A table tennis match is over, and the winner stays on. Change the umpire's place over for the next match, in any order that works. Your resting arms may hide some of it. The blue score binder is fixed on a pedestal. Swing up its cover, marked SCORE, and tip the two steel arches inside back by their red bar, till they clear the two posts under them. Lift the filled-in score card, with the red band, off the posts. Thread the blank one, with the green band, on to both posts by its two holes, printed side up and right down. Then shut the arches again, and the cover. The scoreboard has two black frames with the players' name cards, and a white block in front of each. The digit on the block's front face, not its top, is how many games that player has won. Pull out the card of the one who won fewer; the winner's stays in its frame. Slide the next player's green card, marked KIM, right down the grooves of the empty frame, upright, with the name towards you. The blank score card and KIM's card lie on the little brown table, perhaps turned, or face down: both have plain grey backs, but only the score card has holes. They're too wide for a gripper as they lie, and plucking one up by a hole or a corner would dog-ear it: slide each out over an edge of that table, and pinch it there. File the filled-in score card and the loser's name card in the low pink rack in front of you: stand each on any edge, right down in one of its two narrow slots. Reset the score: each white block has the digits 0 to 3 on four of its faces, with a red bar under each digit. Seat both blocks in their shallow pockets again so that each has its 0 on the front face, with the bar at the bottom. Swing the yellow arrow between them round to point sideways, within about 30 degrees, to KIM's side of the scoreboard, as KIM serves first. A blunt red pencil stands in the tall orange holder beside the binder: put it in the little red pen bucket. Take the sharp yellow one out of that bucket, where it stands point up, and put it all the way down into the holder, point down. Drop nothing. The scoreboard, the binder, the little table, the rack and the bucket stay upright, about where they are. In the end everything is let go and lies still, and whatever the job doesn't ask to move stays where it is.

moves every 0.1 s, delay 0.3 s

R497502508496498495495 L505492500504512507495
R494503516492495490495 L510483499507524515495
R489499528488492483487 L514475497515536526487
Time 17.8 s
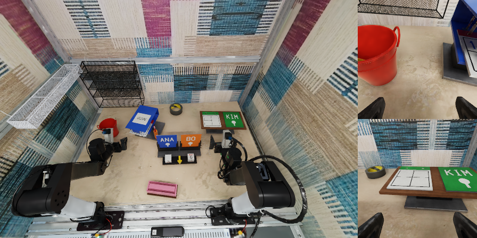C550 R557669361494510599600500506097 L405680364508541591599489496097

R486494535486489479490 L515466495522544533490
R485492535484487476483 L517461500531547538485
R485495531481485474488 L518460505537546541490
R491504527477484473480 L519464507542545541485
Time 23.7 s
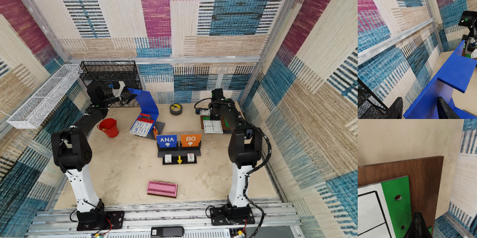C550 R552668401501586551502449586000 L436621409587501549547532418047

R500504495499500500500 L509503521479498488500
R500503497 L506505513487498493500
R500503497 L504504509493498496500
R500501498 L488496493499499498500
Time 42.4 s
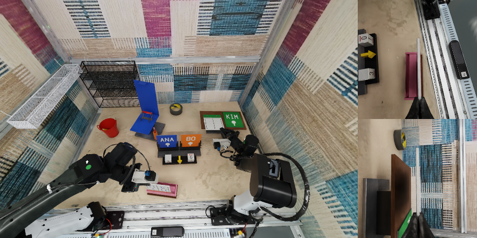C550 R558662368453509588500401511004 L467654291560580495488503401004

L505495502
L505495502
L505495502
L505495502
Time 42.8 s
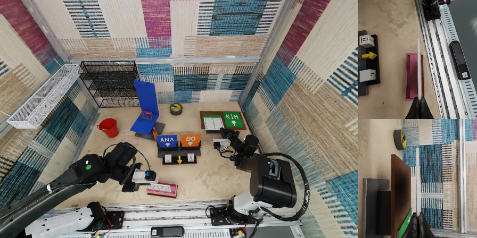C550 R558662368453509588500401511004 L468654291561579495488504401004

L505495501
L505495501
L504495501
L504495501
L504495501
L504495501
L504495501
L504495501
L503496501
L502497500
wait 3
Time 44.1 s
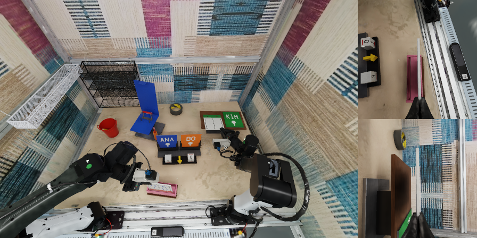C550 R558662368453509588500401511004 L469653292562578495487503401004

L501502501499500501497
L502506501498500502497
L502509501497500503497
L501510501497500503497
L501509501497500503497
L501510501497500503497
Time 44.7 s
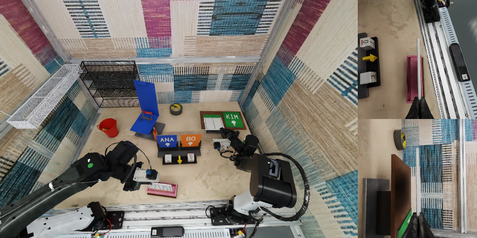C550 R558662368453509588500401511004 L469654292561579494487502401004

L501509500497500503497
L499508499499500501497
L497508498500500500497
L496509499501499499497
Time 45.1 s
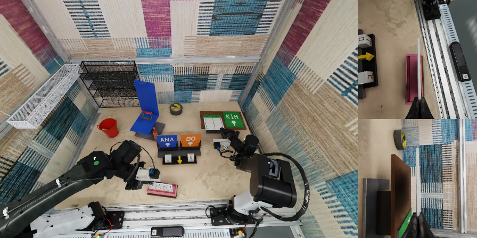C550 R558662368453509588500401511004 L470657293559580492487499401004

L495512499
L494512500
L496512499500500499497
L497513497500500498497
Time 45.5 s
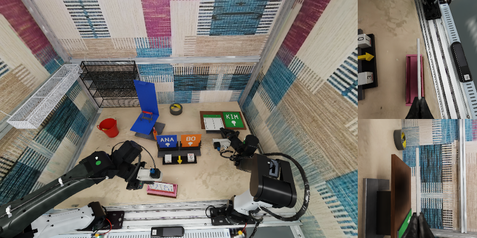C550 R558662368453509588500401511004 L470658293560580492487500401004

L498511497
L498510497
L498510498
L497511498
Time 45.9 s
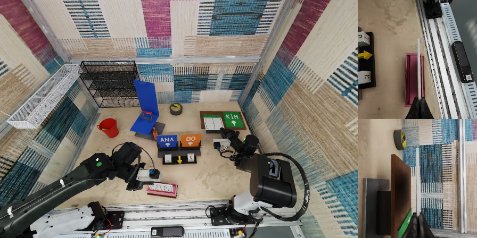C550 R558662368453509588500401511004 L470660293561579492488499401004

L496513498
L496513498501500499497
L496513498
L495512497
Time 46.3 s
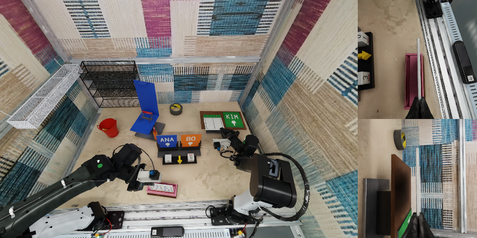C550 R558662368453509588500401511004 L470662293562578492488499401004

L496512497
L495511497
L496509498
L496509498
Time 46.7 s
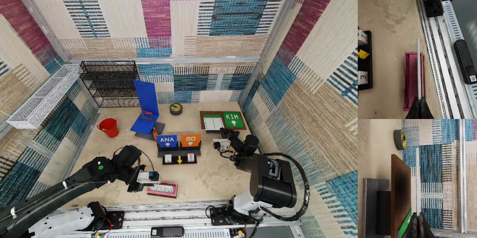C550 R558662368453509588500401511004 L470665293562578493488500401004

L496509498500500503497
L496510499501500503497
L496510499501500503497
L496510499501500503497
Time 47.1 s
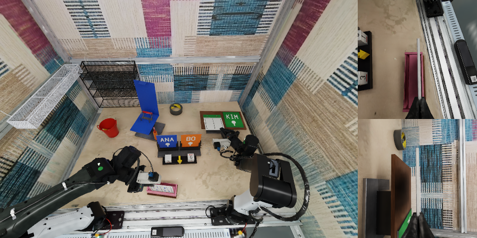C550 R558662368453510588500401511004 L470665293563577493488501401004

L496509499501500503497
L496509499501500503497
L496509500501500503497
L496509500501500503497
L495509500501500503497
L496509500501500503497
L496509500501500503497
L496509499501500503497
L496509500501500503497
L496509500501500503497
L495509500501500503497
L496509500501500503497
L496509500501500503497
L496509499501500503497
L496509500501500503497
L496509500501500503497
L496509500501500503497
L495509500501500503497
L496509500501500503497
L496509500501500503497
L500500500500500500497
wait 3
L500502499500500501521
L499504499501501501521
R495499497497505499497 L499503499500500501516
R490499495495509498497 L499503499
R477484488495514495497 L498503498
R467472482497516492497 L498503498
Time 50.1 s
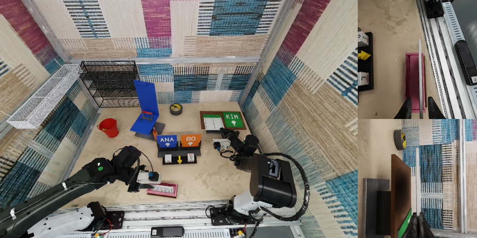C550 R558662368453510588500401511004 L470664293564577493488501401023

R456458484500516492497 L488490496498500501500
R453455491501516492497 L479477494496500501500
R448474501497515494497 L471468512493491500500
R446486507495514494497 L468464530492483500500
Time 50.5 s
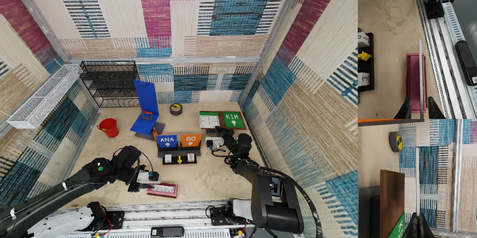C550 R547652364459510591496400509004 L470664293564577494488502401024

R444495504495512492497 L464473547486471500500
R443497501497511491497 L463483554480463499500
R442497495500509490497 L461490563482457498500
R440496490503508489497 L461491570486454498500
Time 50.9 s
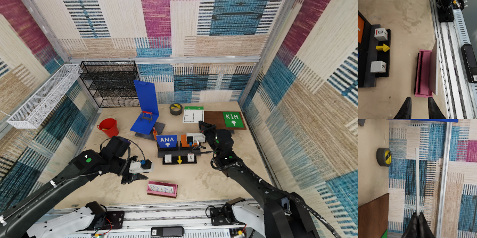C550 R522640363462510592491401507004 L462654303566575502503501400024

R440499485505507489497 L462491573488454496500
R440500481506507489497 L461491577489452496500
R444504476507508489497 L458492577490451494500
R445505473507508490497 L457491577490450493500
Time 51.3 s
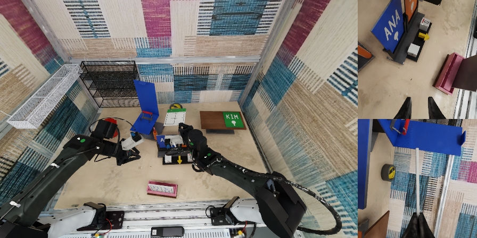C550 R493642358463516591480403509004 L448651328561576523550485415024

R446507474507509494497 L456491575492451493500
R445509478507509497497 L456490574494452492500
R442509496504512514497 L457492569496456493500
R439509511501513528497 L458493566497459493500
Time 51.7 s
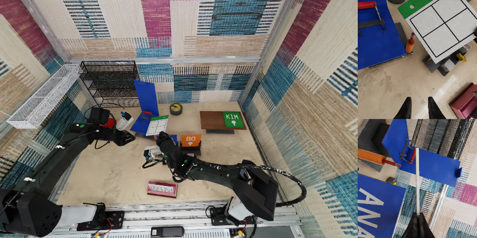C550 R473647349464518591468405506004 L437650349551576539579476444024

R449508531500514538497 L466495551499468495500
R462506543499515542497 L474497538500476497500
R483502544500510533497 L484498520500485498500
R497499542500506523497 L489496512500491500500
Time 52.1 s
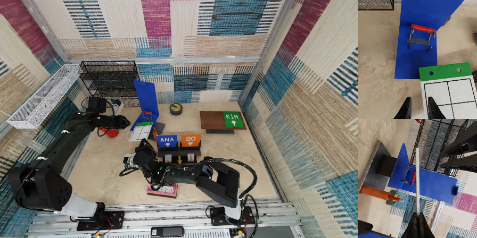C550 R446656348468513594480402507004 L425648372535575555593468484024

R509499535501503513497 L493496505500495500500
R508500529502501508497 L496497502500497501500
R504508517502500504497 L496500501
R501517507501499501497 L496500501
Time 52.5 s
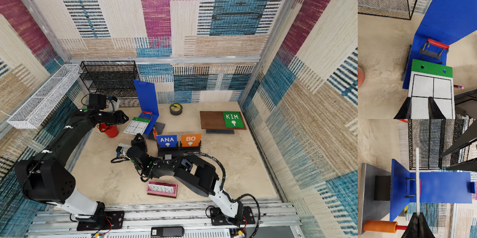C550 R442661360474509596502400509004 L423648376532575558594466493024

R499512501 L496500501
R499506499 L496500501
R500497499501500502497 L496500501
R500492500 L496500501
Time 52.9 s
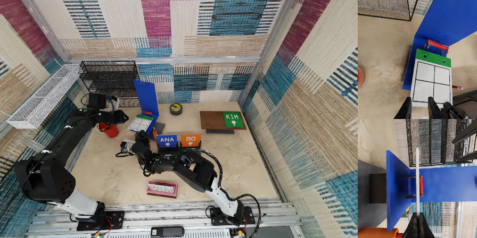C550 R444664366475507597505401509004 L423648376532575558594466493024

R500493500 L497500501
R500493500
R500493500
R500493500
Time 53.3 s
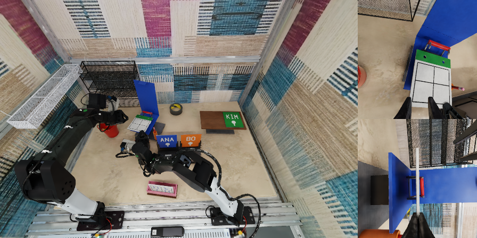C550 R444664365475507596506401509004 L422648376530575559594466495024

R500493500
R500493500
R500494500
R500495499
R501496499
R501496499
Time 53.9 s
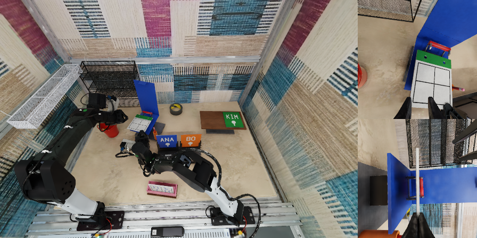C550 R444664366475507596506401509004 L422647376530575559594467495024

R501496500
R501496500
R501496500
R501496499
R501496499
R501496500
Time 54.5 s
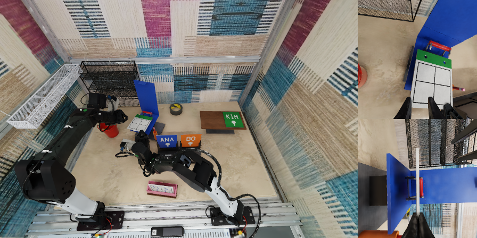C550 R444663366475507597506401509004 L422648376530575559594467495024

R501496500
R501496500
R501496499
R501496499
R501496500
R501496500
R501496500
R501496500
R501496500
R503496498501501501497
R504496496500502501497
R504496497
R504496498
R503496498
R503496498
R502496498
R502496498
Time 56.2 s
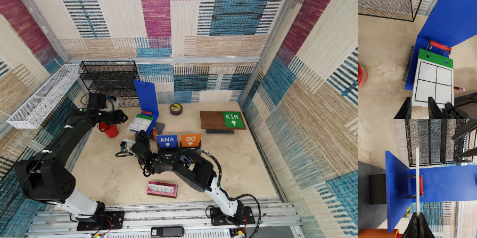C550 R444663366476507597507401509004 L422648376530575559594467495024

R502497498
R502498498
R502498498
R502498498
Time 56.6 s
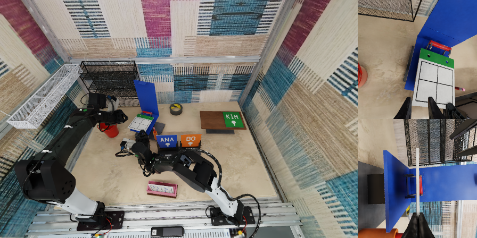C550 R445663366477506597508401508004 L422648376530575559594467495024

R502498498
R501499498
R501499498
R501499498
R501499498
R501499498
R501499498
R501499498
R502501498
R501503499
R501504500
R501503500
R500503500
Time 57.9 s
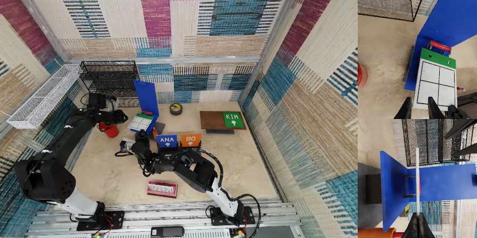C550 R445662365477506597508401508004 L422648376530575559594467495024

R500503500
R500503500
R500506501
R500509501499500498497
R500512501
R499514501
R499517501499500497497
R499520501498500496497
R499523501498500496497
R499523501498500496497
R498526501498500495497
R498529501497500495497
R498531501497500495497
R498534502497500494497
R498536502497500493497
R498537502497500493497
R499537502497500493497
R499536502497500493497
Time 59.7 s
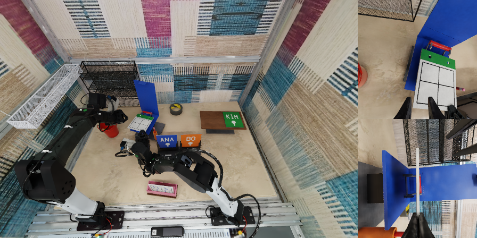C550 R445662365477507597508401509004 L422648376530575559594467495024

R499536502497500493497
R499539502496500493497
R499542502496500492497
R499544502496500492497
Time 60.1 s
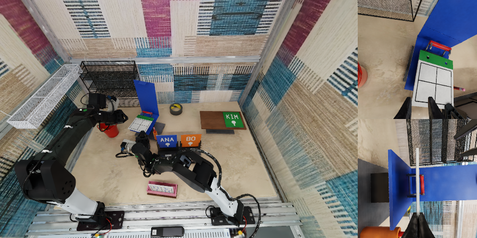C550 R445664365477507597507401509004 L422648376530575559594467495024

R499546502495500491497
R499549502495500490497
R499551502494500489497
R499553502494500488497
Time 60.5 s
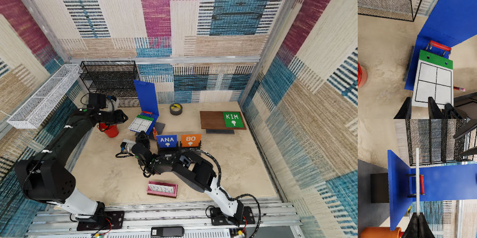C550 R445664365477506597508401508004 L422648376530575559594467495024

R500556502493499487497
R500553502494499488497
R500500500500500500497
hold
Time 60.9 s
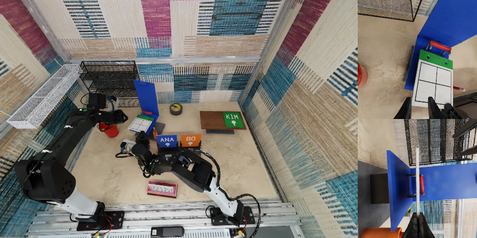C550 R445664365478505597509401508004 L422648376530575559594467495024

R500502501
R500502501
R500503500
R499503499
R499506499
R499510499
R499512499499500498497
R499515499
R499518500499500497497
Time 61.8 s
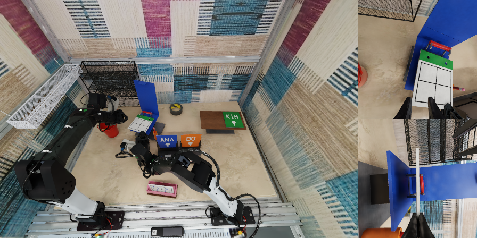C550 R444664365478505597509401507004 L422648376530575559594467495024

R499520500498500497497
R499523501498500497496
R499526501498500496496
R499526501498500496496
R499529501498500495497
R499532501497500495497
R499533501497500494497
R499535501497500494496
R499537501497500494497
R499537501497500494497
R500537501497500493496
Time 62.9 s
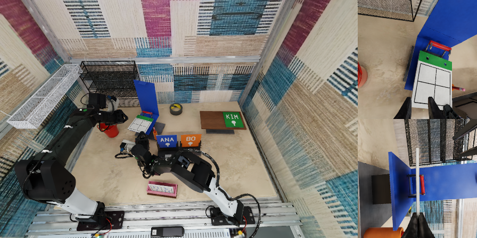C550 R444665365478505597509401508004 L422648376530575559594467495024

R500537501497500494496
R500535501497500494497
R500536501497500494497
R500537501497500494497
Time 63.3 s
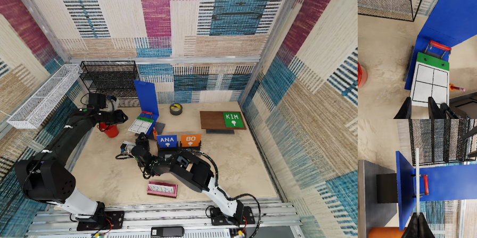C550 R444668364478507597507401509004 L422648376530575559594467495024

R500536501497500494497
R500536501497500494496
R501536501497500494497
R501533501497500494497
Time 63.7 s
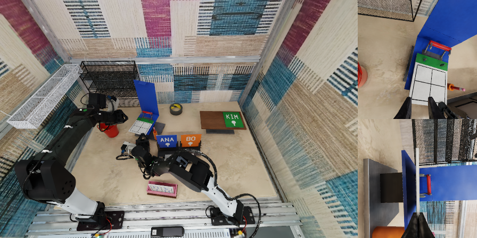C550 R444670365478508597506401509004 L422648376530575559594467495024

R501529501498500495496
R501526501498500495496
R501524501498500495497
R501521501498500496497
R501520501498500496497
R501520501498500496497
R501520501498500496497
R501520501498500496497
R500520501498500496497
R500520501498500496497
R500519501498500496497
R500519501498500496497
R500520501498500496497
R501519501498500496497
R500519501498500496497
R500519501498500496497
R501519501498500496496
R500519501498500496497
R500519501498500496497
R500519501498500496497
R500519501498500496497
R500519501498500496496
R501519501498500496497
R500518501498500496496
R500500500500500500497
hold
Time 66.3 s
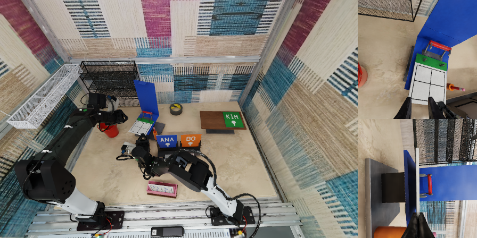C550 R444671365478507597506401509004 L422648376530575559594467495024

hold
hold
R501501501500500500540 L507503504494490494500
R501501501500500500540 L513507508487479488500
R500500500500500500532 L522510520482464479500
